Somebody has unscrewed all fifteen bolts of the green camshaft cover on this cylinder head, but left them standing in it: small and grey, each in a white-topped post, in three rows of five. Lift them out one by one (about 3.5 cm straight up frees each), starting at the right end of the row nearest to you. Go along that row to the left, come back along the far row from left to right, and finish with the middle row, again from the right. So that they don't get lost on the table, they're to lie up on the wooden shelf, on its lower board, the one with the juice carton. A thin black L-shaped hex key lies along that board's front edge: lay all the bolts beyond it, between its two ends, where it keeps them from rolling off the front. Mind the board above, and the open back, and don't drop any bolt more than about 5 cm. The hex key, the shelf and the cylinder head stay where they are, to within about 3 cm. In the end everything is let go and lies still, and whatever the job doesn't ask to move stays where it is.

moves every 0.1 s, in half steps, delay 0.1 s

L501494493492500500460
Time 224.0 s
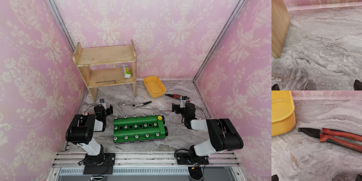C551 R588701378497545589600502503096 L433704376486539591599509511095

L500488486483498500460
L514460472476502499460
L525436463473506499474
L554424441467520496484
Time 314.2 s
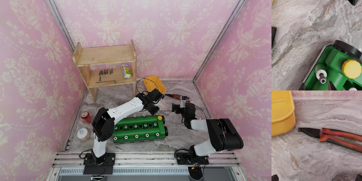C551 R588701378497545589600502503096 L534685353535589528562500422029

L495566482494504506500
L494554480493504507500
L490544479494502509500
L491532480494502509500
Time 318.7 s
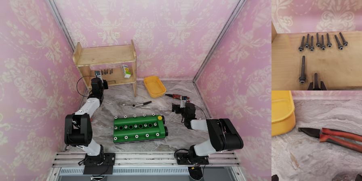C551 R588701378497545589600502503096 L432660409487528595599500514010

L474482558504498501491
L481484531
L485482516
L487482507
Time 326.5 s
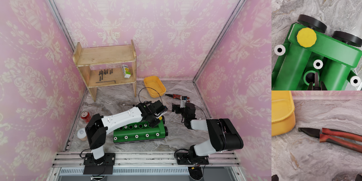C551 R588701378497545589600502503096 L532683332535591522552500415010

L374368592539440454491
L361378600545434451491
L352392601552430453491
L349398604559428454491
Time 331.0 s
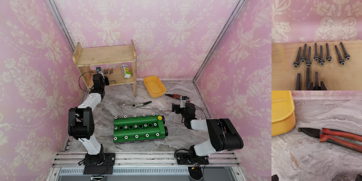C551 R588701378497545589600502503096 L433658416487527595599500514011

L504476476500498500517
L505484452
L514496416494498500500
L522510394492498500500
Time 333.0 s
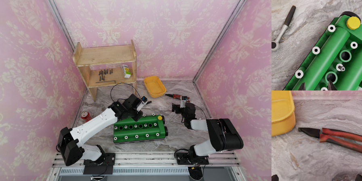C551 R588701378497545589600502503096 L509674338541584535565500424030

L552612453488522519500
L531610474493512510500
L504598484493504510500
L494580486494502509500
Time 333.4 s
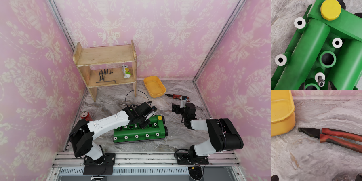C551 R588701378497545589600502503096 L518689332538589526556500417030

L494550486496502507500
L493536485496502507500
L493526485494502509500
L490528482494502509500
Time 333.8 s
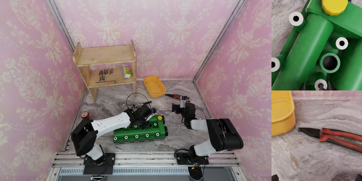C551 R588701378497545589600502503096 L519694333539588526556500417030

L488530480493502510500
L487530482493502510500
L487526482493502510500
L488520486494502509500
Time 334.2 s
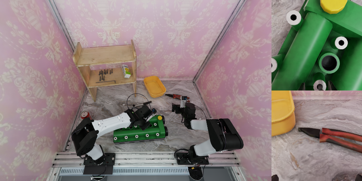C551 R588701378497545589600502503096 L519695332538589525556500417030

L490510490497502506500
L493506493
L493504496
hold
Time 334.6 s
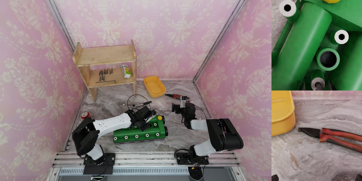C551 R588701378497545589600502503096 L518697330535591524555500417030

hold
hold
hold
hold
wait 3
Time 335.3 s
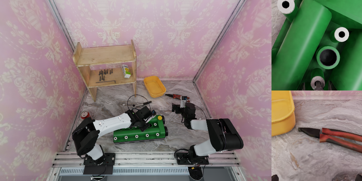C551 R588701378497545589600502503096 L517698330535591523555500416030

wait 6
L501498501500498500470
L501498501500498500470
L501496501499498499489
L503498500499500499491
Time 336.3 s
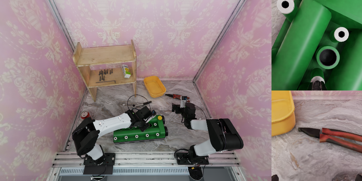C551 R588701378497545589600502503096 L517698330535591523555500416010

L503498500499500499491
L501498501500498500491
L494472497499498501491
L489448495497498503491
L484424496499496504491
L482412499499494504491
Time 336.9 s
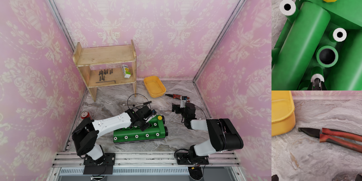C551 R588701378497545589600502503096 L517694330534591523555500416010

L472404509503484497491
L462402522507476493491
L438400546518464481491
L422396572528454471491
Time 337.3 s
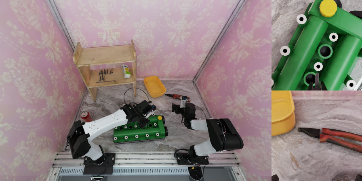C551 R588701378497545589600502503096 L515679331537589526559500419010

L398398593538442464491
L387406602545436460491
L380420606550432462491
L380422609555432464491
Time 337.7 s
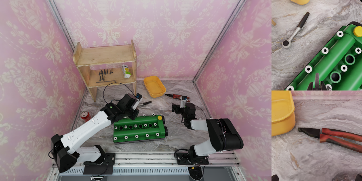C551 R588701378497545589600502503096 L497664343540576552579500439010

L379422611560432467491
L376420611565432471491
L374420612569434478491
L372420615572434481491
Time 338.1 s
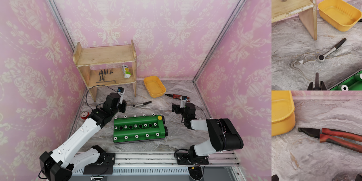C551 R588701378497545589600502503096 L476657357525554580595501470010

L370418619572440486491
L370416619571444490491
L390426628557462496491
L410442630544478501491
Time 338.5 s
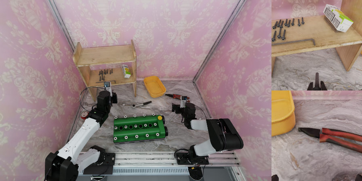C551 R588701378497545589600502503096 L453651376496527596600499505010

L431460634530490501491
L450462638524496501491
L468466639520500500491
L475482638513502501491
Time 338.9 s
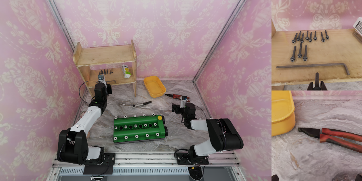C551 R588701378497545589600502503096 L442653395487524596599499513010

L481498623506502500491
L480508609500502500491
L480510581499500501491
L480516558497500503491
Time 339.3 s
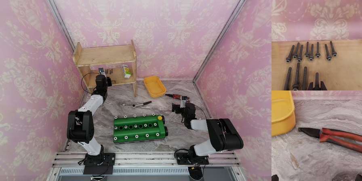C551 R588701378497545589600502503096 L438656413487526596599499514010

L485512533
L492508520
L495500514
L497494514
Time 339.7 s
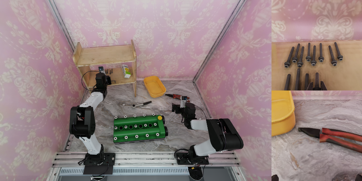C551 R588701378497545589600502503096 L437659417487528595599499514010

L497494514
L495494514
L496496513
L496496507
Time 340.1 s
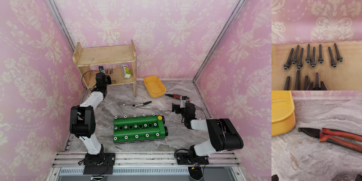C551 R588701378497545589600502503096 L437658418487528595599500514010

L499494504
L500490503
L500490503
L500494503
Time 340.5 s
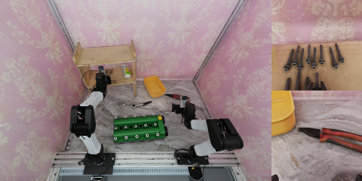C551 R588701378497545589600502503096 L436659419487527595599500514010

hold
hold
hold
hold
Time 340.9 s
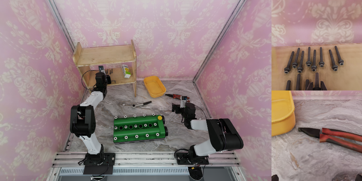C551 R588701378497545589600502503096 L436658419487526596599500514010

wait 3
L499490499500500500521
L499480499500500500521
L502480477500498500516
L505486455
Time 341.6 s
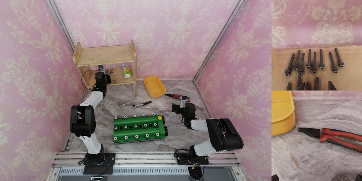C551 R588701378497545589600502503096 L436655420487525596599500514029

L509492422497496500500
L514488397
L533506368487506499500
L560530349476518496500
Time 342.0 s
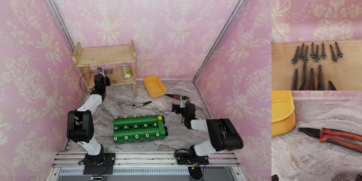C551 R588701378497545589600502503096 L436655410486526596599501514029

L581560330459532496500
L592580322446540498500
L603574324441548501500
L611568326436554505500
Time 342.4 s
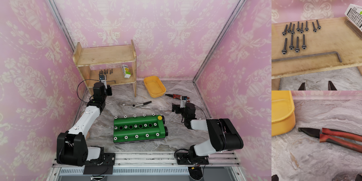C551 R588701378497545589600502503096 L449657384502539592600500497029

L611570329434558511500
L608574329431560517500
L602570337432560521500
L595566342437558525500
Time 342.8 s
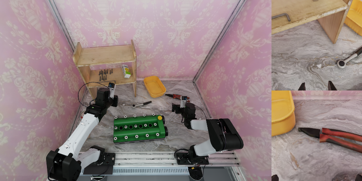C551 R588701378497545589600502503096 L466661365523560577596500471029

L591568352442552531500
L588572360448548533500
L589588374457544533500
L585598384464540532500
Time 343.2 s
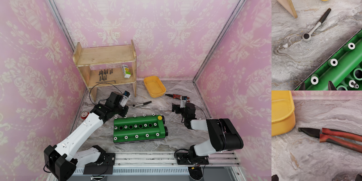C551 R588701378497545589600502503096 L485668345536578550581500442029

L572602406472536526500
L561606423479534522500
L529608453486520514500
L514602472493510507500
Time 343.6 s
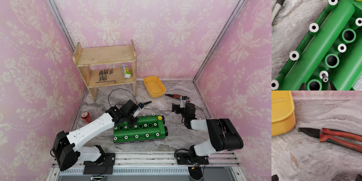C551 R588701378497545589600502503096 L501685331535589530565500424029

L497582483496502504500
L494566483496502504500
L496540485
L494526483
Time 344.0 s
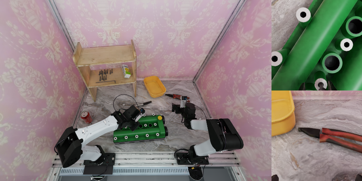C551 R588701378497545589600502503096 L500694331534590529565500424029

L493518482496502504500
L491518480494502506500
L488520478494502506500
L488520478493502507500
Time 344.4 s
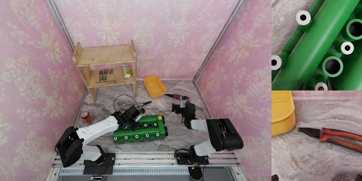C551 R588701378497545589600502503096 L501695331535589530564500424029

L488518480494502506500
L490508487
L490506490
L493502493
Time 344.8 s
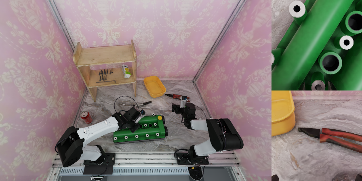C551 R588701378497545589600502503096 L500697330533590528564500423029

L496500496
L499496499
L499496499
L500496500
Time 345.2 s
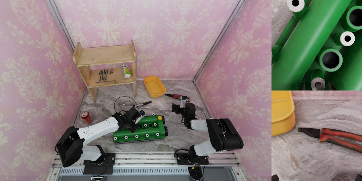C551 R588701378497545589600502503096 L500698329532591527564500423029

hold
hold
hold
hold
L501500501500498500471
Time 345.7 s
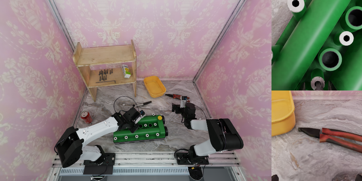C551 R588701378497545589600502503096 L500697329533591527563500423029

L501500501500498500471
L501500501500498500489
L501500501500498500491
L500500500500498500491
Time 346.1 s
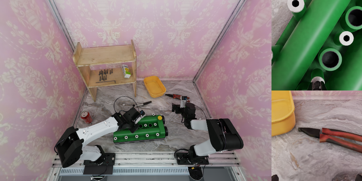C551 R588701378497545589600502503096 L500697329532591527564500423010

L500500500500500500491
L494478497497498503491
L487454490496498504491
L484428493497496506491
L482410496499494504491
L473400510506484497491
L469392526513476490491
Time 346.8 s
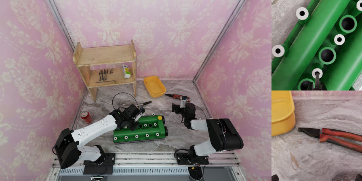C551 R588701378497545589600502503096 L499687329532591527565499424010

L450386560527462478491
L433382592539452471491
L413388613550440465491
L410386624560436464491
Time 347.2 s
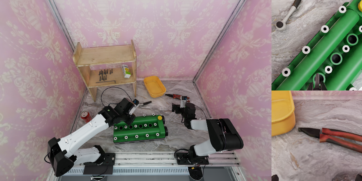C551 R588701378497545589600502503096 L492671336536583543578499437010

L406396626567434465491
L399406625569432469491
L396412627572432475491
L392408629575432480491
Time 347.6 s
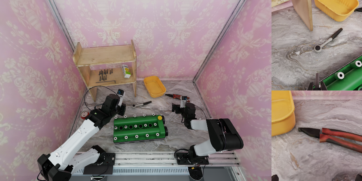C551 R588701378497545589600502503096 L476659352527561574594499466010

L389404632579434485491
L383400632580436489491
L395410640572448495491
L409418643562462499491
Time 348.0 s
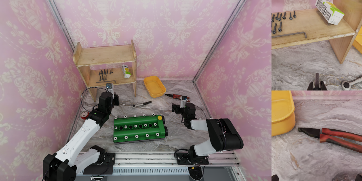C551 R588701378497545589600502503096 L460653371503535594600498497010

L427442644542478502491
L441460641527490504491
L458462641520498503491
L470470638516500504491
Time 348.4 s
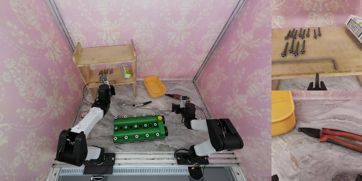C551 R588701378497545589600502503096 L448654393488525596599498512010

L476488622507502504491
L476502608501502504491
L473506580500500506491
L470510557497496506491
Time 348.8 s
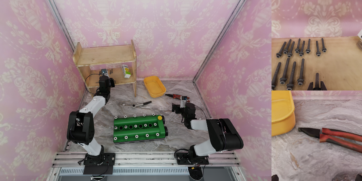C551 R588701378497545589600502503096 L444657411488526596599497513010

L476504533499498507491
L483496520500498506491
L486490514503500506491
L487486513504500507491
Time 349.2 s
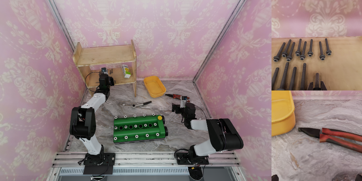C551 R588701378497545589600502503096 L443660415487529595599498514010

L487486513504500507491
L487486513504498507491
L489488511504498504491
L493494507
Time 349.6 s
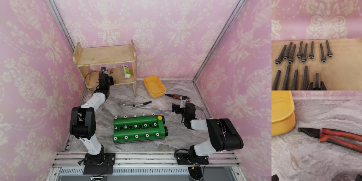C551 R588701378497545589600502503096 L442658416487528595599499514010

L496498504
L497496503
L500494503
L500494503
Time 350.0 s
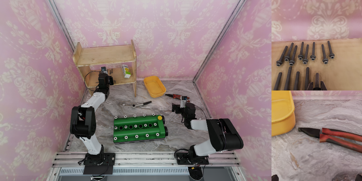C551 R588701378497545589600502503096 L441659417487528595599500514010

L500496500
hold
hold
hold
